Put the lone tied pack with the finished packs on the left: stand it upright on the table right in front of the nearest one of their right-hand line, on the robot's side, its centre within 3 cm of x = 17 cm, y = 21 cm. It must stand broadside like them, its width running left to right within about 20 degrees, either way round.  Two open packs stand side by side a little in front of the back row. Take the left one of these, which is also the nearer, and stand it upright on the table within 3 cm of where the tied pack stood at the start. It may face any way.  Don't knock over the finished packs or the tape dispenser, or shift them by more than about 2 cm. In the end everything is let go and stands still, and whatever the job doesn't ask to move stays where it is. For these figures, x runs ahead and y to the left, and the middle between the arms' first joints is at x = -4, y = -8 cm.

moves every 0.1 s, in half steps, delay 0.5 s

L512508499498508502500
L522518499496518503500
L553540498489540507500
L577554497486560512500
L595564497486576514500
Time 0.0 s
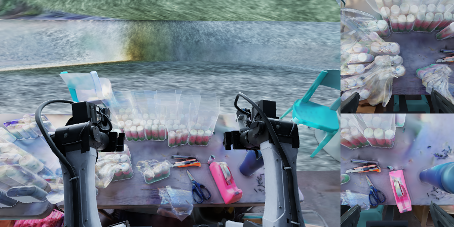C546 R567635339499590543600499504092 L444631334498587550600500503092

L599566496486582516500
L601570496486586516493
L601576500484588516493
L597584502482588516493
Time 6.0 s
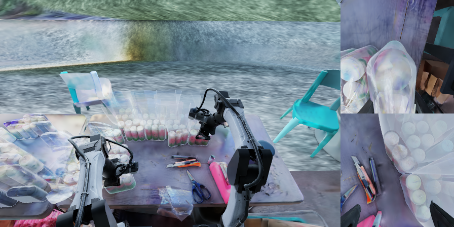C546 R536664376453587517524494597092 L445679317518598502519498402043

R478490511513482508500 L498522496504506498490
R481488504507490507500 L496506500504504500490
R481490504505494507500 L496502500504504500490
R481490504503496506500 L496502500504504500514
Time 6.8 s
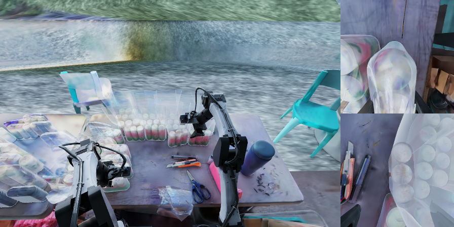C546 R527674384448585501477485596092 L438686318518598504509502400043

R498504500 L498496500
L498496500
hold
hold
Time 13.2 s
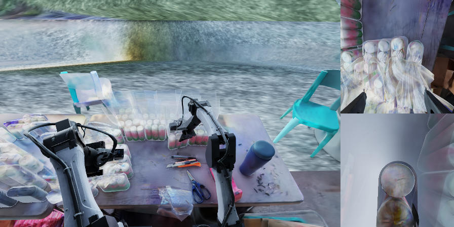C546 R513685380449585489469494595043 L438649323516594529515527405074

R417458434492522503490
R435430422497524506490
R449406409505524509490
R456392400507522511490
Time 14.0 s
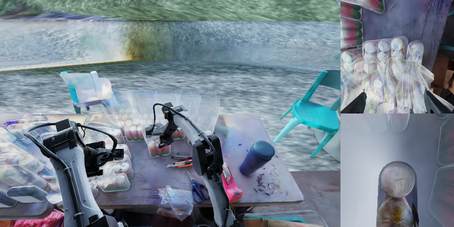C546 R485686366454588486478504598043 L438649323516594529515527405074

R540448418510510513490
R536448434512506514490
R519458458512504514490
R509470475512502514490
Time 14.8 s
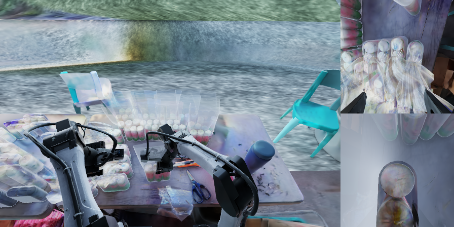C546 R487682332454588488489507599043 L438649323516594529515527405074

R499502510507500509490
R503506508505500507490
R507504507
R509504507
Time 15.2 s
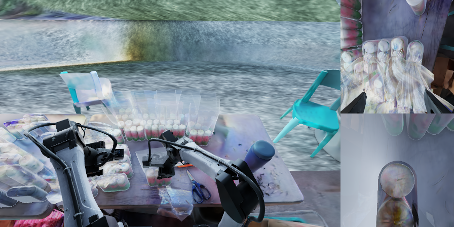C546 R488687328453588490490506599043 L438649323516594529515527405074

R511502507502502498535
R511502507502502498535
R509502507504502498528
R503494510
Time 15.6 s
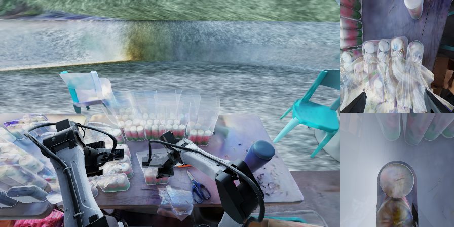C546 R486688329448585492489503599042 L438649323516594529515527405074

R503490510
R501490508
R501490506
R499490506
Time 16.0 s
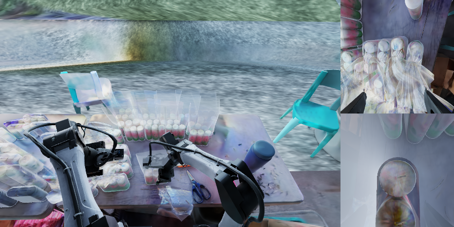C546 R487689328449586491489504599075 L438649323516594529515527405074

R500490504
R498490504
R498490504
R498490504
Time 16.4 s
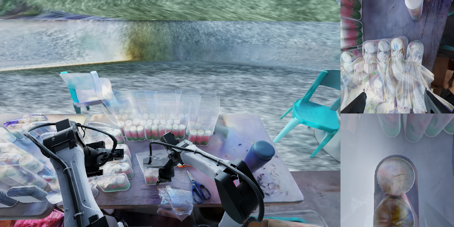C546 R488690329450586492490503599076 L438649323516594529515527405074

R498490504
R498490504
R498492502
R498492502
R498496502
hold
R504488502
R512478503
R530450506
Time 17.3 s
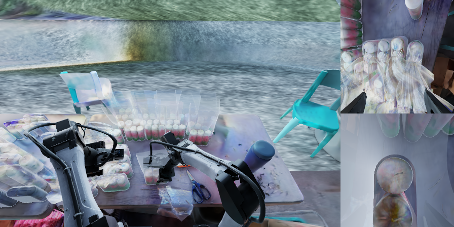C546 R488689329449586493489502599076 L438649323516594529515527405074

R541424507
R557404509503498504506
R566398508503496506506
R578400505503494506500
R584402504503492508500
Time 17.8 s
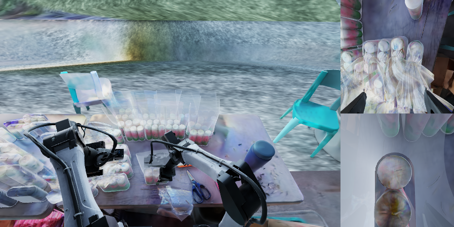C546 R489687329450586493490503599076 L438649323516594529515527405074

R576412503505490509500
R564422504507490509500
R540446501505488509500
R524464501503490506500
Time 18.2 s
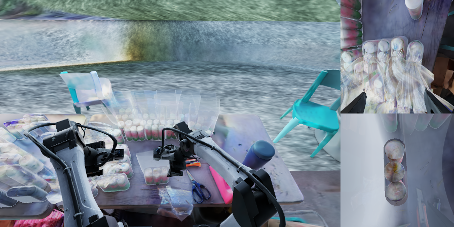C546 R500674331451587494493503600081 L438649323516594529515527405074

R506482499501490506500
R496492498499494506500
R493500495495496505500
R493500495495498505500
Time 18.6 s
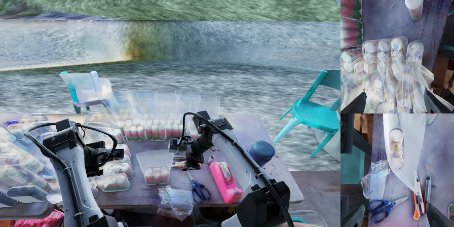C546 R515659331451587494494503600081 L438649323516594529515527405074

R493500495495498505500
R495500495494498503500
R495502495494500503500
R496502500
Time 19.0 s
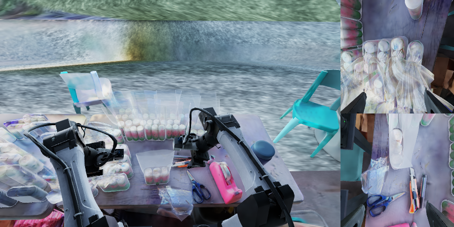C546 R519654332450586496490499600081 L438649323516594529515527405074

R498504502
R500506502
R500506502
R500506502
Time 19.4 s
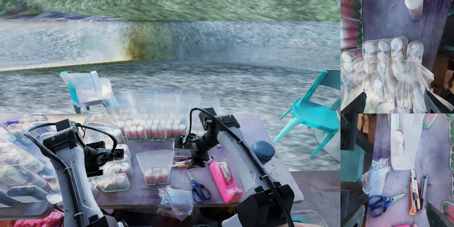C546 R519654331449586495489500599081 L438649323516594529515527405074

R500504502
hold
hold
hold
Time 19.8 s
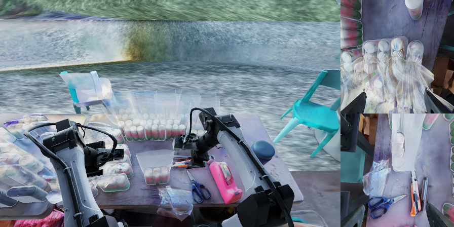C546 R518653331447585494489500599081 L438649323516594529515527405074

hold
hold
hold
hold
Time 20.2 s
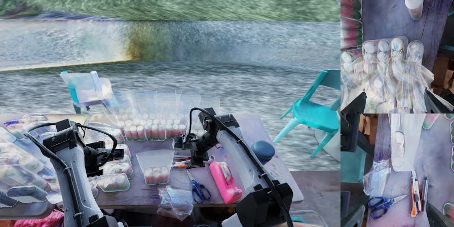C546 R518654331448585493489501599081 L438649323516594529515527405074

hold
hold
hold
hold
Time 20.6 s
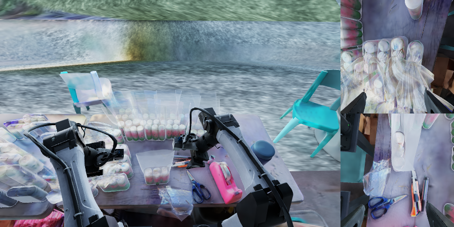C546 R518654331448585493489501599081 L438649323516594529515527405074

hold
hold
hold
hold
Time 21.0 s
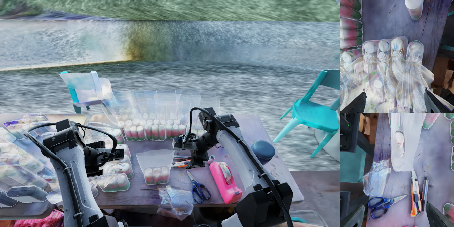C546 R518654331448585493489501599081 L438649323516594529515527405074

done
